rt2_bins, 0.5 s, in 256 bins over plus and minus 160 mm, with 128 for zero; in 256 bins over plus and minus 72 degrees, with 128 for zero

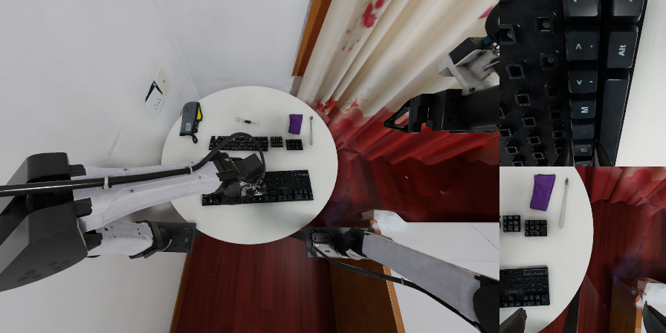R 273 -352 315, 46 2 -89, 2 -100 -1, 92. L 162 67 30, -1 1 -100, -100 -7 1, 18. Camera 54 -3 573, 38 2 -92, 3 -100 -1

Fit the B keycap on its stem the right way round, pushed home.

0 128 128 128 128 128 128 0 130 146 151 119 120 129 122
